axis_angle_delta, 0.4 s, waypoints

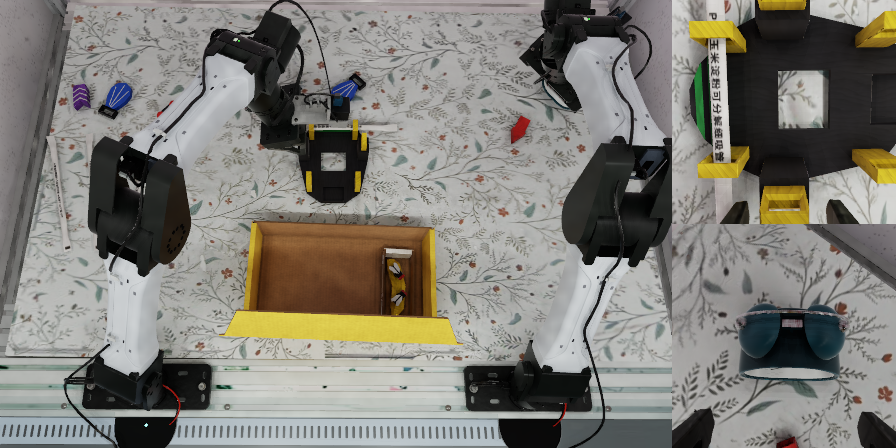R 520 -393 103, 33 -43 -84, -80 -60 0, 87. L 415 67 68, 0 -34 -94, -100 1 0, 41. Camera -6 11 867, 31 -1 -95, 1 -100 1

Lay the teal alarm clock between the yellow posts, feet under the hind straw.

right position: 0.3 -0.9 -1.9; rotation: 0.01 0.98 0.20 0.4; gripper: 8.8
left rotation: 0.76 0.63 0.18 0.1; gripper: 4.1
